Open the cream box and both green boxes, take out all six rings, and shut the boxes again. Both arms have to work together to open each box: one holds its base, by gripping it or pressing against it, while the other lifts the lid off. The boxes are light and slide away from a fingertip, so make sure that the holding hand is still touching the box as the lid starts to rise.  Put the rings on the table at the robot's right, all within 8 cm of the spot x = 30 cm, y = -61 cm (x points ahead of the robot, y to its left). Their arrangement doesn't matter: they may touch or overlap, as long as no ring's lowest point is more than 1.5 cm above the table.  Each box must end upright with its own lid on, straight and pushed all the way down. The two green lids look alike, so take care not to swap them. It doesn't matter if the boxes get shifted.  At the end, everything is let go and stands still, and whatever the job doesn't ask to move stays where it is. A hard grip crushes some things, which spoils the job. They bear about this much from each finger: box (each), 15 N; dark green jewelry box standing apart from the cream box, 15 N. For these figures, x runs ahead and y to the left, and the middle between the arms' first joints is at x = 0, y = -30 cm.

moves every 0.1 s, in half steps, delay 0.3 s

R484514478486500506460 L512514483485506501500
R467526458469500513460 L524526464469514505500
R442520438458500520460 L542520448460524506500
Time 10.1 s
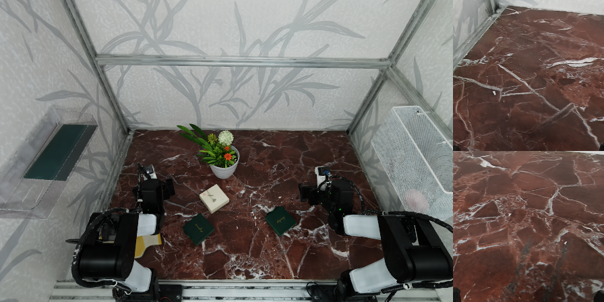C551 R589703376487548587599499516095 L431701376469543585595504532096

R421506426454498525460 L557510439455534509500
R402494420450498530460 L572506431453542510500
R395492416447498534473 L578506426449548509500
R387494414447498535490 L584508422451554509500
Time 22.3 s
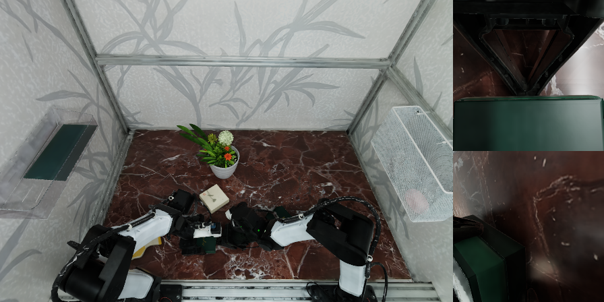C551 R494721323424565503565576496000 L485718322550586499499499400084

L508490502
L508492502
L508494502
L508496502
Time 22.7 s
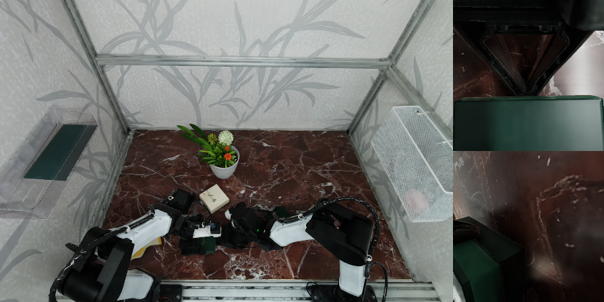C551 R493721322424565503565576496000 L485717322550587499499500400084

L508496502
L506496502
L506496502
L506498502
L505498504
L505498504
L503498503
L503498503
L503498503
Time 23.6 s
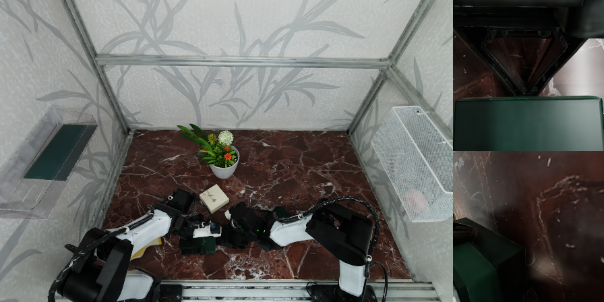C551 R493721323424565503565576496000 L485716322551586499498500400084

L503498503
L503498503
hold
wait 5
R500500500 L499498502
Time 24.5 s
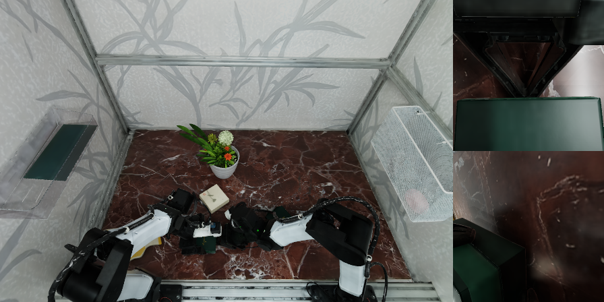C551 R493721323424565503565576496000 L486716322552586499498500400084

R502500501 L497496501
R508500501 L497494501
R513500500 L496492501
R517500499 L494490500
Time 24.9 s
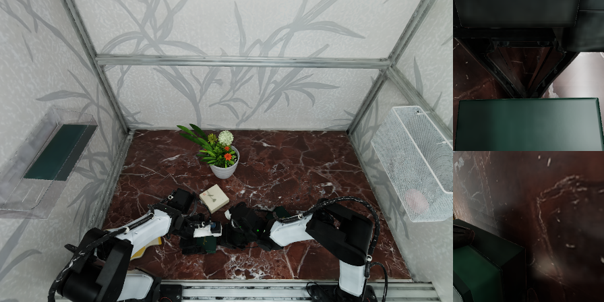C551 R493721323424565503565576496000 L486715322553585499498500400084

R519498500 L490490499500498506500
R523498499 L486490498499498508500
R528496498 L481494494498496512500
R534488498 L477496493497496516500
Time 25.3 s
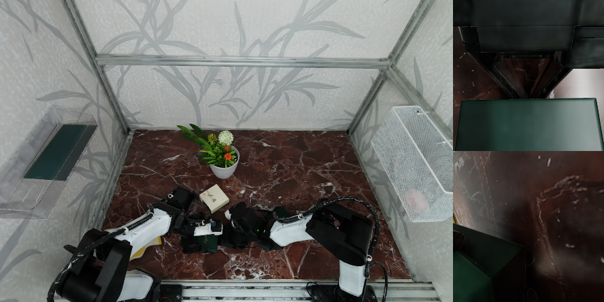C551 R494721323424565503565576496000 L488713323556583499497501400084

R537482497 L470498488494494519500
R543464497 L465498485493494521500
R544448499 L462500482491492522500
R535450501 L461508479490492524500
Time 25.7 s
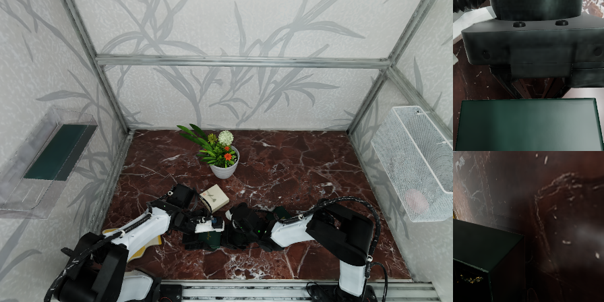C551 R495721322424565503565576496000 L491708325561580501495505400084

R528468496 L460518481490492524500
R523490493 L460524481490492526500
R523498493497496497500 L460526481490492526500
R521494494 L459526483492492525500
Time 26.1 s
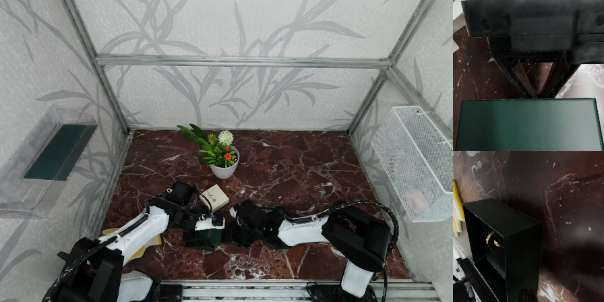C551 R498715323424565505565576497000 L491705325561579501495505400084

R518492495 L461526485492492525500
R514490496 L462526488492492525500
R507488498 L465526491495494523500
R503492499 L472520495498494518500
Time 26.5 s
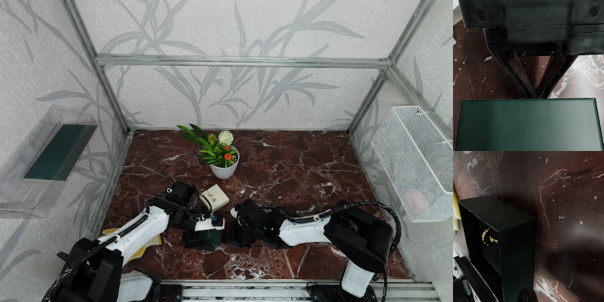C551 R500716322425567503566575496000 L491705324561580500495503400084

L479516500500496515500
L485512501501496509500
L491508501
L496506501
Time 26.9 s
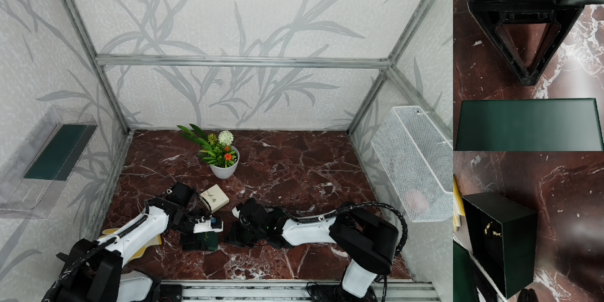C551 R500714322425566503566575497000 L487707322554584499497501400084

L498504499
hold
hold
hold
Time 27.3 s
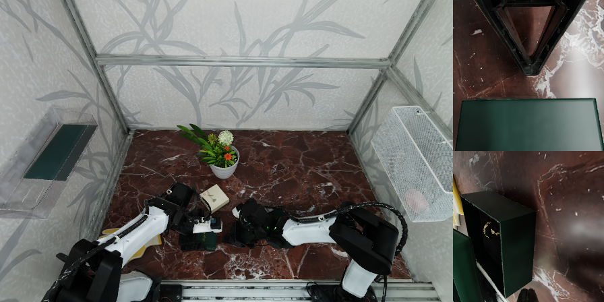C551 R500714322425566502566575497000 L486708322552585499497501400084

hold
R506506500510490488524 L491488508496498501500
R513512498519480479524 L480476517493496502500
R513508498533466469514 L466460548496490501500
R506498502541458465500 L460448573498488499500
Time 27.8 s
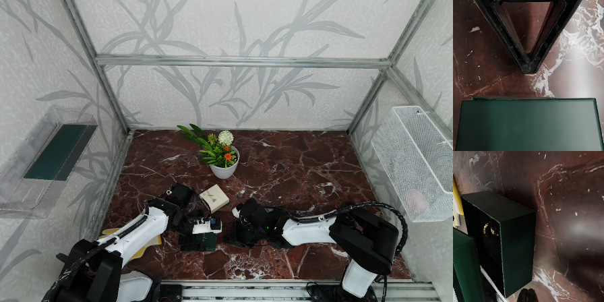C551 R501715321425567502567575498010 L486708322552586500499500400084

R505490506548448463500 L449456599501484498500
R507490498549438457500 L445466613501484498500
R508492494548432454500 L441484620501482496500
R511496493545428451500 L440492622501480496500
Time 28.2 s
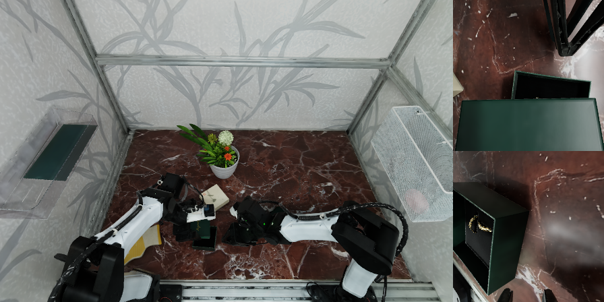C551 R502715323435576502575563521023 L478702335550586506511501401084

R513502494541426450500 L446500609502482494500
R517512493536424446500 L455502601502484494500
R520516490533420443500 L469502578502490494500
R523514488529418442500 L479502565502494494500
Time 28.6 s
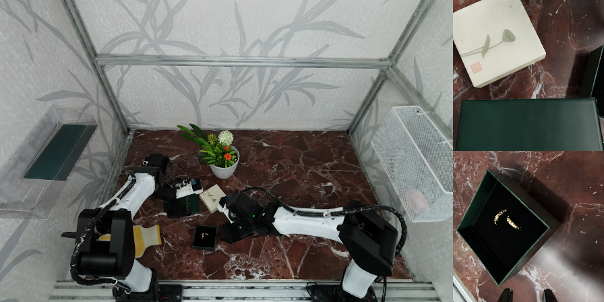C551 R499708324447585502570542558024 L466701354548587514527500404084

R521508488524416445500 L492500537502498494500
R521508488522414444500 L502498521502502494500
R520508490516420449500 L507496511500502494500
R521510488511426451500 L507496511500504494500
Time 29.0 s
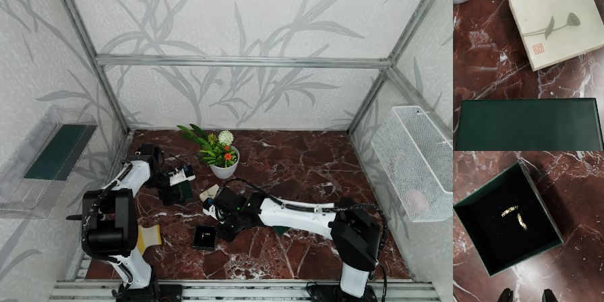C551 R498706325466594502548516586024 L460702365547586517533501406084

R509510490507448464500 L507496511500504494500
R493510496505466477500 L508496509500504494500
R494514492501482484500 L507498504
R499516491500490487500 L504498499
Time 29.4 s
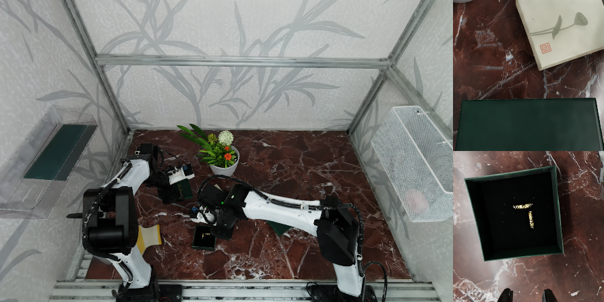C551 R497703326481598502517501599024 L460702365548586517533500406084

R506520489498494487500
R506520489497496489500
R503520490497498491500
R501520492499498491500
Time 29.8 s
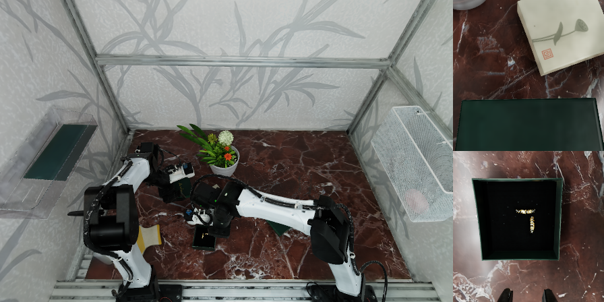C551 R496702326484599502510499599024 L461702366550585517532500405084

R501518492499498491500
R500510494
hold
hold
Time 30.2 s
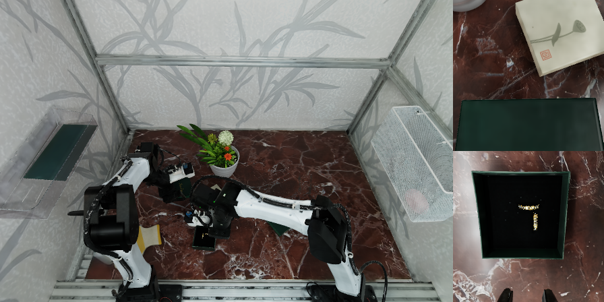C551 R496705325487599501509500600024 L461702366550585516531500405084

hold
hold
hold
hold
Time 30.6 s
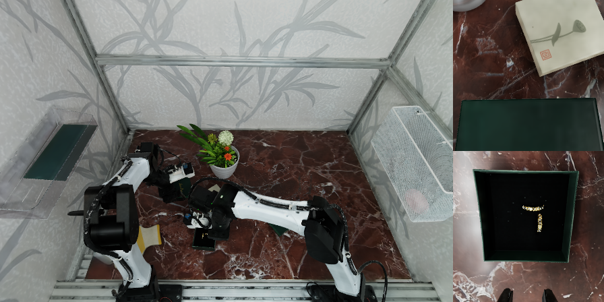C551 R496705325488599501509500600024 L461702366550585516531500405084

R483508507
R467520512500498500500
R454532519499496502500
R453542516
R465542510
R473538506501498504500
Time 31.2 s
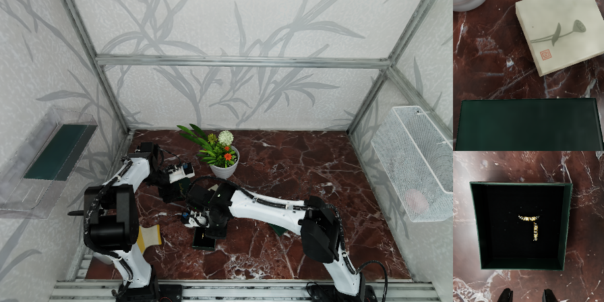C551 R491707327488599502508499600024 L461702366550585516531500405084

R485534501
R485532500
R495536496500498500500
R502540492497498497500
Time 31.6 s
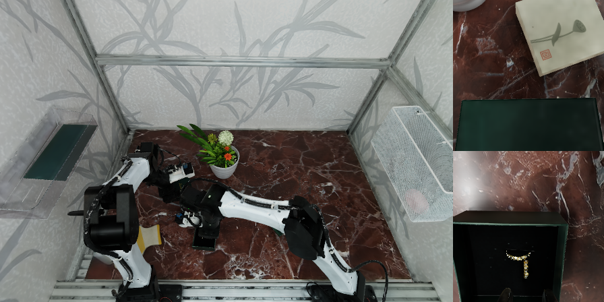C551 R487712329487599502508499600024 L461702366550585516531500405084

R507536492
R507528492
R504520493
R502518494
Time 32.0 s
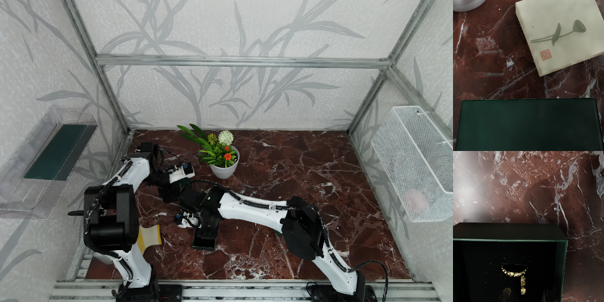C551 R487715329487599502508499600024 L461702366550585516531500405084

R504518493
R504518493
R504514493
R499508496
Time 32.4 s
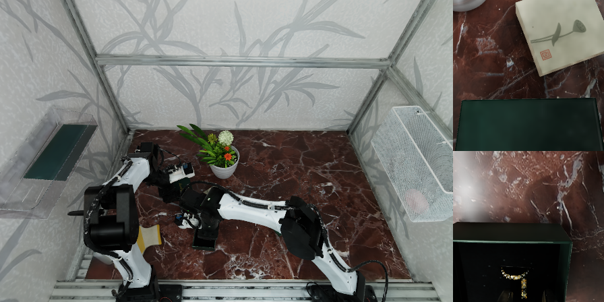C551 R487716329487599502508499600024 L461702366550585516531500405084

R497504497
R499502497
hold
hold
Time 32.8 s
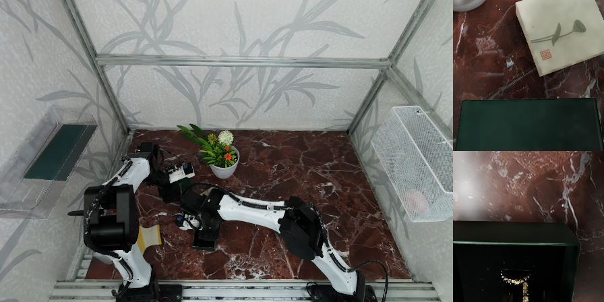C551 R487717328488599501508500600024 L461702366550585516531500405084

R501502498500500500495
R501502498500500500495
R501502498500500500495
R503502499501500498495
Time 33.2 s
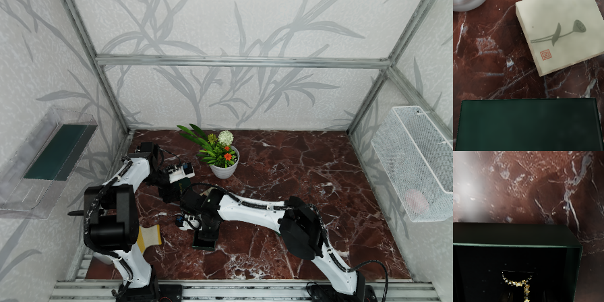C551 R487717328488599501507500600022 L461702366550585516531500405084

R503502499501500498495
R503502499501500498495
R504502501501500498495
R504502501501500498495
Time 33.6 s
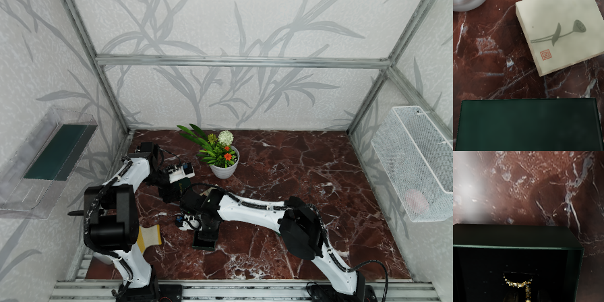C551 R487718328487599501507500600015 L461702366550585516531500405084

R504502501501500498495
R504502501501500498495
R504502501501500498495
R505502504
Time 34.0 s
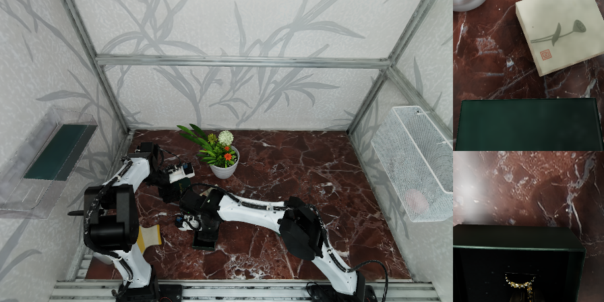C551 R487718328487599501507500600005 L461702366550585516531500405084

R503502503
R504500501
R504502501500500500508
R499492504
R494482505
R494464505
R494446505
R496430505
R497420503
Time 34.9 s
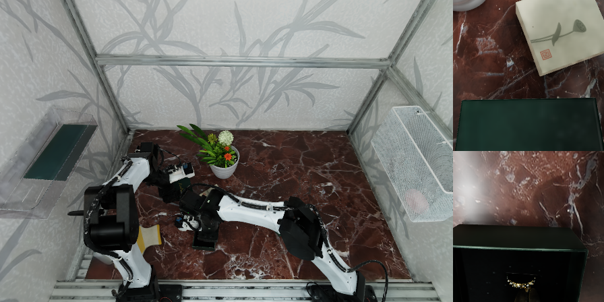C551 R487717328488599501506500600003 L461702366550585516531500405084

R499426504
R497430503503502505500
R494438505504502508500
R492446506503502509500
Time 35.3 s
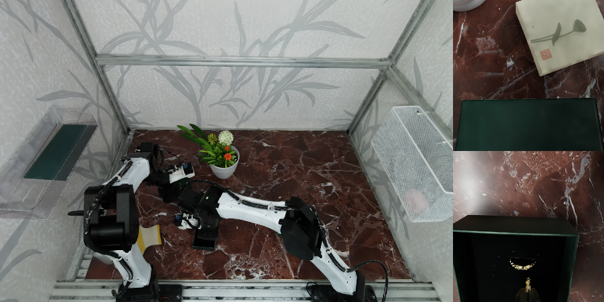C551 R487713327491600499506501600003 L461702366550585516531500405084

R492454506503502509500
R489454507503502509500
R487452508505502512500
R485452508505502512500
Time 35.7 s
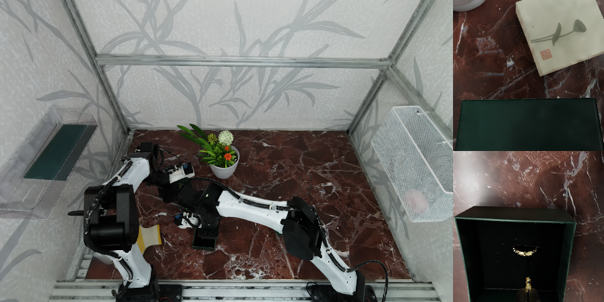C551 R488711327492600499506501600003 L461702366550585516531500405084

R487458508505502512500
R490462505503502509500
R492470504502500507500
R495482503
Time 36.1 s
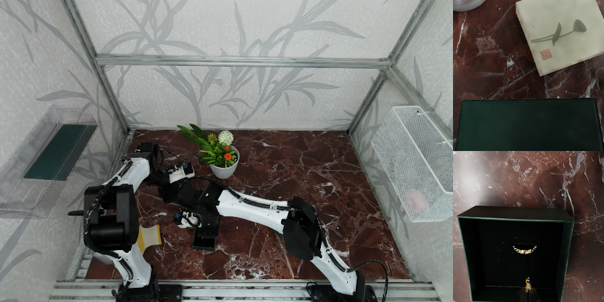C551 R487709328491600500506501600003 L461702366550585516531500405084

hold
R503506497
R501506496
R501506496
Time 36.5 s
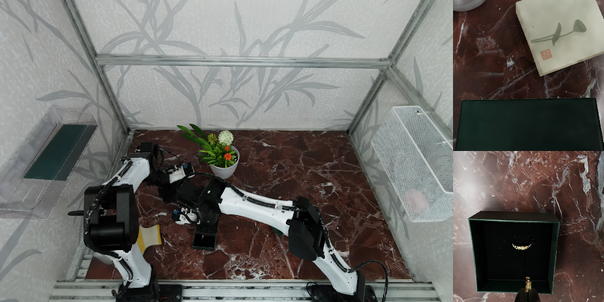C551 R486704328487599501506499600003 L461702366550585516531500405084

R501506498
R501506498
R501506498
R501506498
R501506498
R500506500
R518498504502500501500
R533492508501498503500
R565480512501500503500
R580460526506504508500
R601456532505512510500
R611460533506518508500
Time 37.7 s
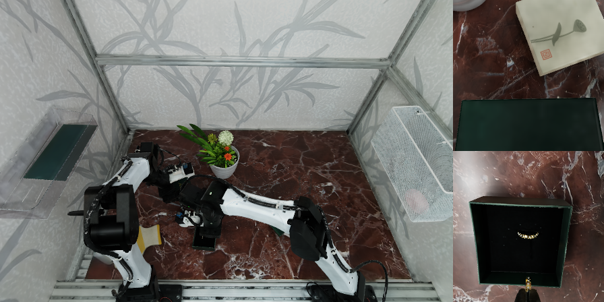C551 R493706327491600499506502600003 L461702366550585516531500405084

R621472530505522506500
R624480527505522504500
R626488526503520503500
R626490526505520504500
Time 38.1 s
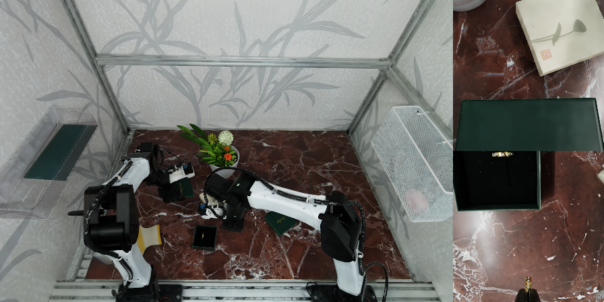C551 R513700331490599501517501599003 L461702366550585516531500405084

R626494526503518503500
R627498524503518503500
R627500524504516501500
R627502522502516501500
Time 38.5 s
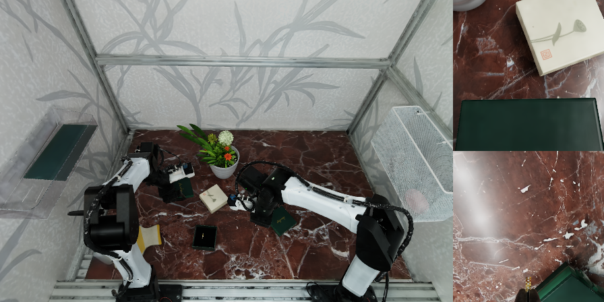C551 R536698334490599502531501595003 L461702366550585516531500405084

R627502522502514501500
R628502520502514501500
R624510521504514501500
R617516521504512501500
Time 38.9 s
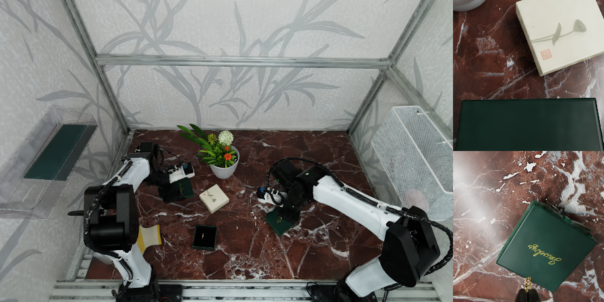C551 R558697339490599505545501589003 L461702366550585516531500405084

R606530523504512501500
R599538525506510502500
R593544525506510502500
R593548525506510502500
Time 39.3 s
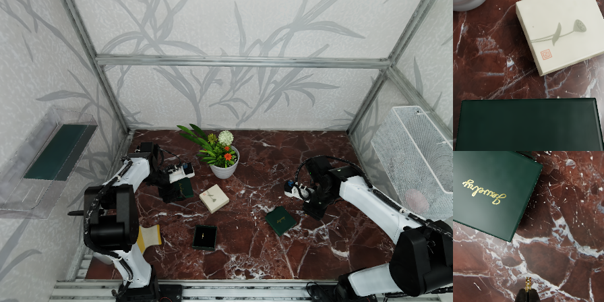C551 R580699342491599506557500582003 L461702366550585516531500405084

R577552522504510501500
R562558518502508501500
R537558516504504501500
R523556520506502502500
